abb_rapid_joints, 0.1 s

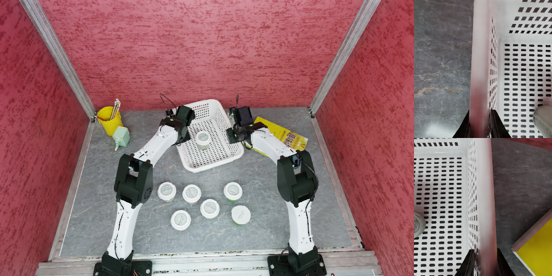R joints 19 125 99 -29 2 2, 528 -125 89, 55 15 -82, 29 -96 1, 21. L joints -25 132 116 -51 -20 -40, 516 132 89, 46 16 -87, 33 -94 0, 20. Camera -120 31 1001, 57 -3 -82, -4 -100 1
T_ROB_R: MoveAbsJ [19.2,124.6,99.4,-29.3,2.3,2.0], vmax, fine, tool0;
T_ROB_R: g_MoveTo 20.6;
T_ROB_L: MoveAbsJ [-24.7,132.3,115.6,-50.6,-20.1,-40.4], vmax, fine, tool0;
T_ROB_L: g_MoveTo 19.9;

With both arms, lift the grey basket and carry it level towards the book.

T_ROB_R: MoveAbsJ [18.7,125.0,98.7,-27.3,-0.8,-0.2], vmax, fine, tool0;
T_ROB_R: g_MoveTo 13.2;
T_ROB_L: MoveAbsJ [-24.6,130.9,111.8,-47.7,-20.3,-40.7], vmax, fine, tool0;
T_ROB_L: g_MoveTo 12.1;
